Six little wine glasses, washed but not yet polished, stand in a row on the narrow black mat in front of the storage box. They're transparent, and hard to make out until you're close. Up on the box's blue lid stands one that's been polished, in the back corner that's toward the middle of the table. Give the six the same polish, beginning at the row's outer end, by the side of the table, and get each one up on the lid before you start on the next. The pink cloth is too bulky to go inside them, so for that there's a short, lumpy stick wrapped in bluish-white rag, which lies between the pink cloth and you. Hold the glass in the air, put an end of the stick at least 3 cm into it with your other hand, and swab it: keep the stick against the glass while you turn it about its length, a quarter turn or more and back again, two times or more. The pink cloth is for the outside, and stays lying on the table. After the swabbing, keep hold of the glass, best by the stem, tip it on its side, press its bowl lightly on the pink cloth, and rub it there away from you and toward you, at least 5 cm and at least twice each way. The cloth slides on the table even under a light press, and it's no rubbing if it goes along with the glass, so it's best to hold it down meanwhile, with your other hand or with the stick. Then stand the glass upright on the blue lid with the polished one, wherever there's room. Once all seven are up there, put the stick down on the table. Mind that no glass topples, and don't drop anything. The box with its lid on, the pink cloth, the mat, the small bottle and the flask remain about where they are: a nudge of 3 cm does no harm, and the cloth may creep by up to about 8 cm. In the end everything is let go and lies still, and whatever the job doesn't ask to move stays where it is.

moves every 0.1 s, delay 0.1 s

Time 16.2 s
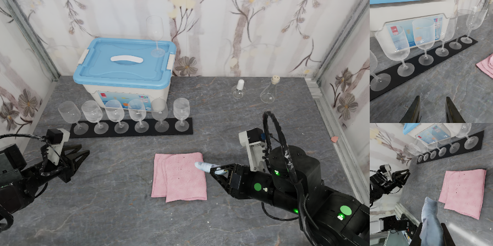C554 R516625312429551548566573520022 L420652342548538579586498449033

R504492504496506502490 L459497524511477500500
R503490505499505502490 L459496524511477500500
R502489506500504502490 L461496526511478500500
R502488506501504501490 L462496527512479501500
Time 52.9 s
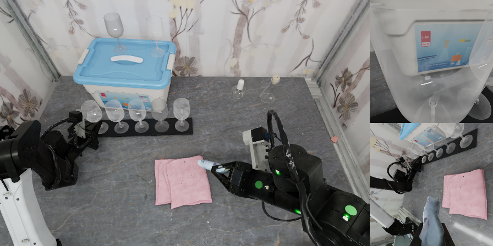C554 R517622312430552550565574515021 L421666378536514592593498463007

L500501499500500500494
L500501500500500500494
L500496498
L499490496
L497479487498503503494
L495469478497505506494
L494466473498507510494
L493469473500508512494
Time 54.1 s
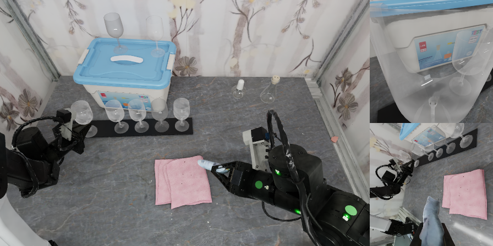C554 R517622312430551550565574515021 L417655366542526587589509454007

R495502501 L515493467498516518494
R491504502 L520496466498517519494
R481509504 L531500465498520521494
R474512507 L540504465499522523494
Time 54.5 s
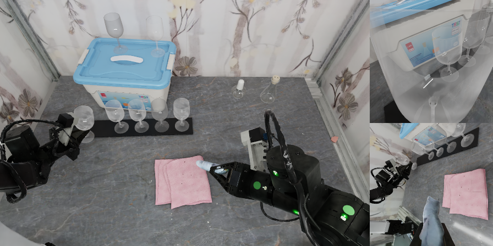C554 R514623312430552549566573516021 L420653358548535581579524443007

R469514509 L556509464499526527494
R469514511500503502490 L568512462500529531494
R469513512501503503490 L571515462501530534494
R468512513501504504490 L567515463502529536494
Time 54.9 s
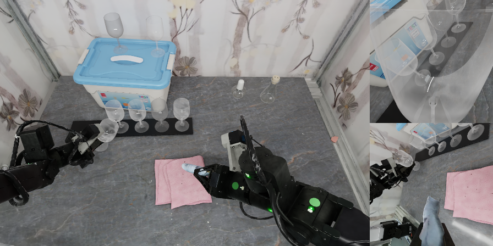C554 R504629313430554547567572517021 L442654349559549564549542423007

R468510512501503504490 L553515468502524533494
R467509512501503504490 L541513474502520530494
R473504511501503505490 L524506485503513523494
R477499511501503505490 L513498493505508517494
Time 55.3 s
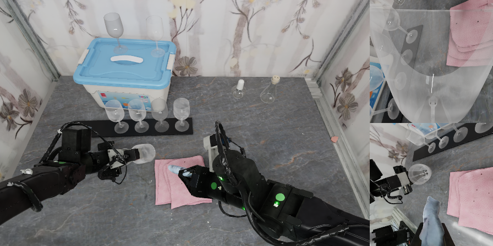C554 R495635315430555547568572517021 L460661338558566547512550414007

R486496508501504505490 L503494499505503511494
R492495506501503504490 L499492501505501506494
R496497504500503503490 L498489504505500503494
R498499504500502502490 L500487504505501501494
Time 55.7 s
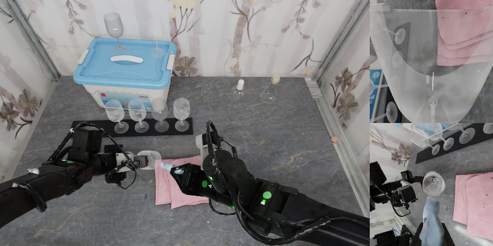C554 R492634317430552548566573517021 L460663337553571546506551414007

R498500503 L501486503505501501494
R498500503 L501486503505502501494
R498501502 L501487503504501500494
R499502501 L501492503
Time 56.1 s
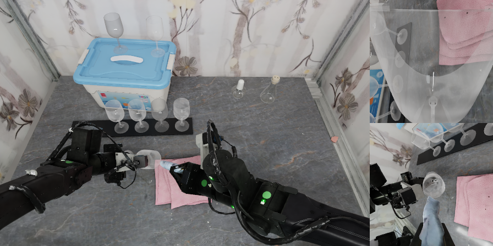C554 R492634317430551549565574517021 L460660338553570548505554416007

L501498501
hold
hold
hold
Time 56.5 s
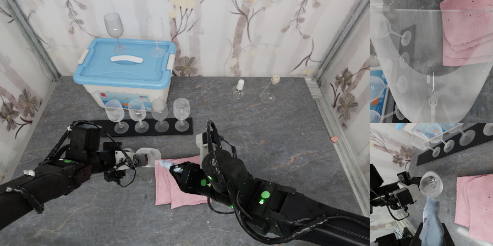C554 R491634317430551549565574516021 L461659338553569549505555416007

hold
L506497498501502500494
L512494497502504499494
L520487495504507499494
L524481495506508498494
R496503502499501499490 L524479495507508498494
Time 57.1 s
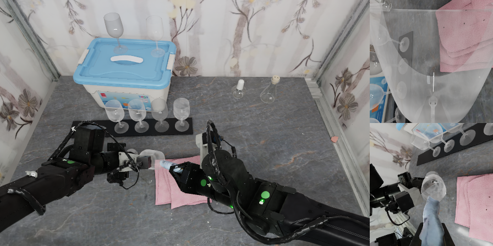C554 R491634317430551549565574516021 L465658336556569547501556417007

R493505505499501498490 L522481496506507498494
R491506508498501498490 L515487497504505498494
R493504510498501498490 L509491499503503499494
R501502515499504499490 L504494501
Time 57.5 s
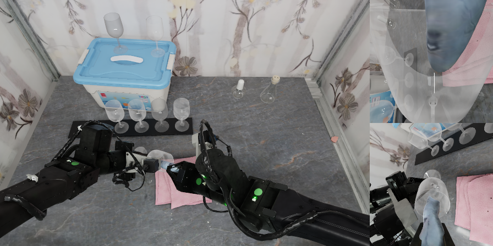C554 R489636319431553549567573515021 L472653334561565546495560420007

R509500520499506499490 L502494501
R515501522499507499490 L501495502
R516501524499508499490 L500496501
R514504517515493486490 L500496501
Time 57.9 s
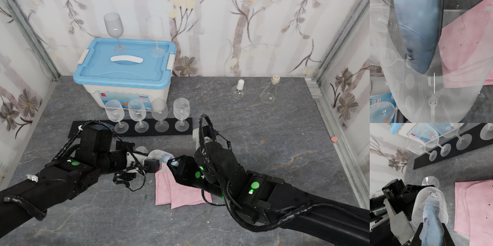C554 R490636324433553552567573512021 L472653335561565546495561421007

R512506512531480473490 L501497501
R514506512544469461490 L501497500
R515507513552465455490
R516506515555462452490
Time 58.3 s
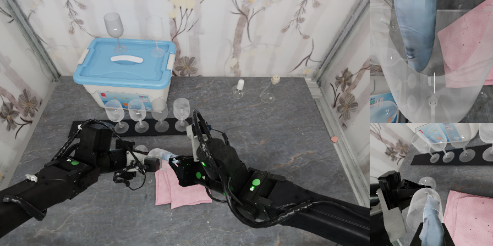C554 R491636325433553552574545550021 L472652335561564547495562421007

R517506516557462451490
R517505517558461450490 L500502498
R517504518559462449490 L500503497
R517502519559462449490 L500503497
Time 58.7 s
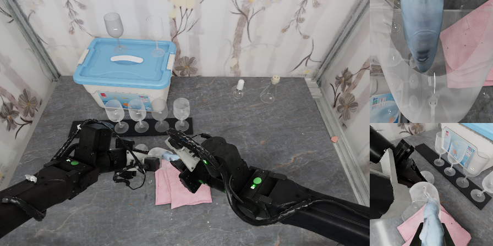C554 R491635325433553552549478584021 L472651336561563548496563422007

R516500519559462449490 L500503497
R515500518544474462490 L500503497
R514500517528486476490 L500503497
R514503515499508499490 L500503497
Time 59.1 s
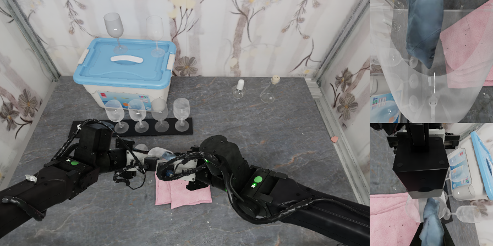C554 R491635326433552553504431573021 L472651336561563548496563422007

R514505512476525518490 L500503497
R513505510460538531490 L500503497
R512507509450545538490 L500502498
R511507508445548542490 L500502498
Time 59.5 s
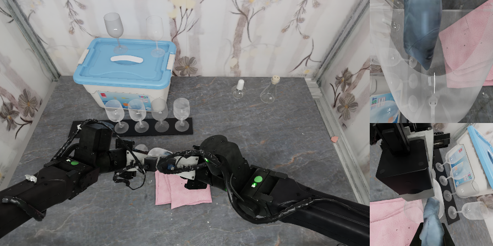C554 R491635326433553552526450583021 L472651335561564547496562422007

R510507506443550543490 L500502498
R509506506442550544490 L500502498
R508506506441550544490 L500502499
R507504506441550545490
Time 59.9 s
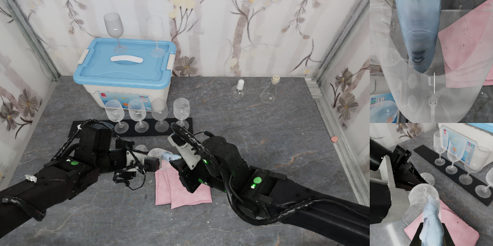C554 R491635325432553551569524568021 L472652335561564547496561421007

R507503506441550545490
R508503508457539532490
R508503508473526519490
R511505510502505495490 L500498502
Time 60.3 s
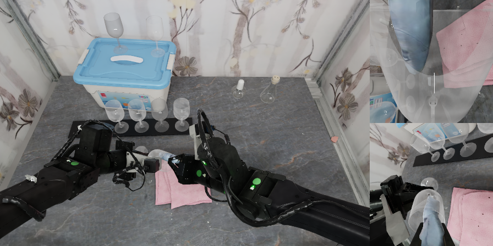C554 R490635324431553550569568524021 L472652334561565546495561421007

R513506511525488477490 L500498502
R515507513542475464490 L500498502
R517507514552468456490 L500498502
R518507516556465452490 L500499502
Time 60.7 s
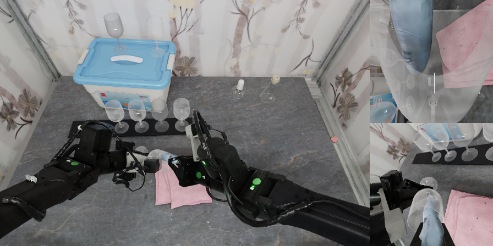C554 R490635324432553550573546551021 L472652334561564546495561421007

R519507517558464450490 L500499502
R519505519559463450490
R519504520560463450490
R518502520560463449490
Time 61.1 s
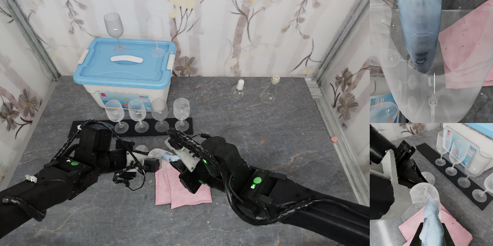C554 R491636325433553551554488583021 L473651335562564547495562422007

R516500520561463450490
R516499519545475463490 L499502499
R515500519529487476490 L499502499
R514501516500509499490 L499502499
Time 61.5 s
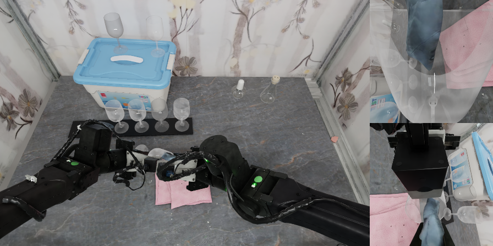C554 R491636325433553552503432573021 L473651335562563547495562422007

R514503514477526518490 L499502499
R513504512460539531490 L499502499
R512506510451546538490
R511506509446549541490
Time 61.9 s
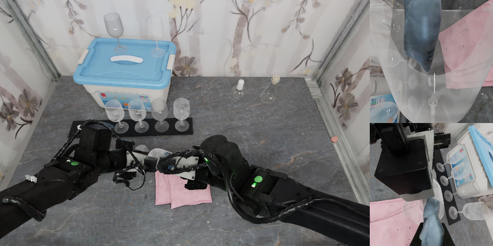C554 R491636325433553552525451583021 L473651335562564547495562422007

R511506508444550543490
R510506507442551544490
R508505507441551544490
R508503507441551545490
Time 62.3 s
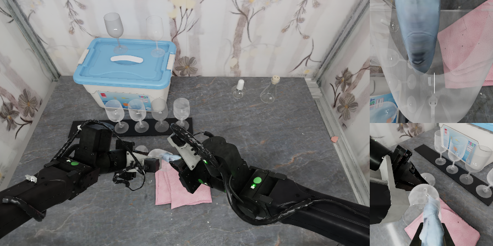C554 R490636324432553550569524568021 L472652335561564546495561421007

R507502508441551545490
R500502496457535531490 L500499501
R492502483473519518490 L501498502
R494503486486509508490 L501498502
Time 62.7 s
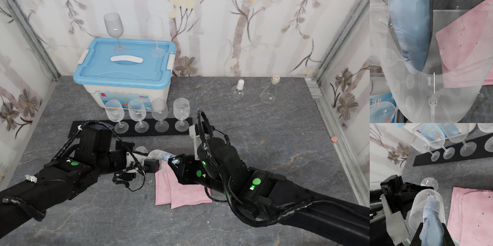C554 R489636323432553550569570521021 L472652334561565545495560420007

R498503490493504504490 L501497503
R504503499496504501490 L501497503
R505503501498503500490 L501497503
R505503501 L501497503
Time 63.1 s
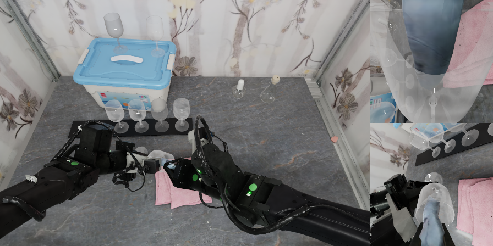C554 R488636321431553549567573515021 L472652334561565545494560420007

R505503500 L501497503
R504503500 L501497503
R504503500 L500498502
R504503499 L500498502
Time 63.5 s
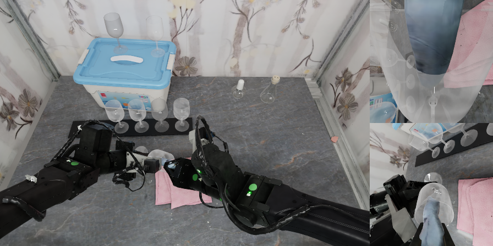C554 R488636321431553549567573515021 L472652334561564546495561421007

R504503499
R503503499
R502501499
hold
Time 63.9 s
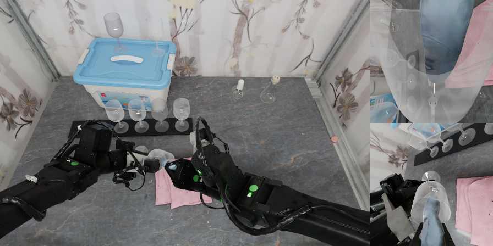C554 R488637320432554549567573514021 L472652335561564546495562421007

hold
hold
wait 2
R506497495501500502490
R512493491502500503490
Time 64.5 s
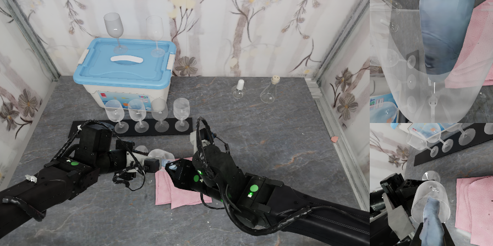C554 R489637320431554549567573514021 L472652335561564546495562421007

R526482480505500508490
R536471473508499512490
R540473476504499510490 L501501498502498502494
R537477485500499506490 L501503495503497504494
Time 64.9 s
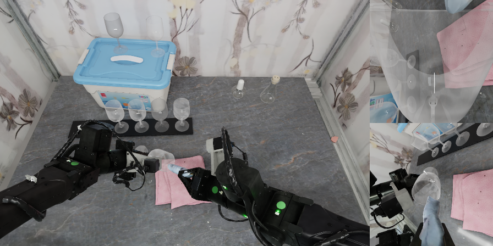C554 R501630312427544552561577519021 L472652335561564546495562421007

R525496502489498495490 L501505491506494507494
R517518512479497485490 L499507488509491509494
R508528519473494478490 L498508488511489511494
R503526519471492477490 L496508491512487511494
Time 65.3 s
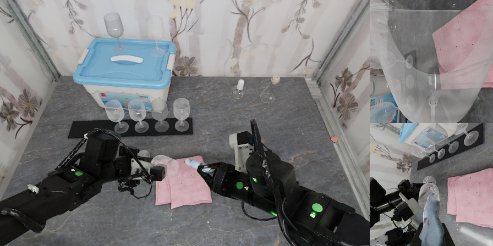C554 R509630318434556549567574505021 L475654329555566552492566425007

R504526516470491477490 L494508494513485512494
R506525514470492478490 L492507495514484512494
R508527513470492478490 L492506496514484511494
R510528511469493478490 L491505497515483511494
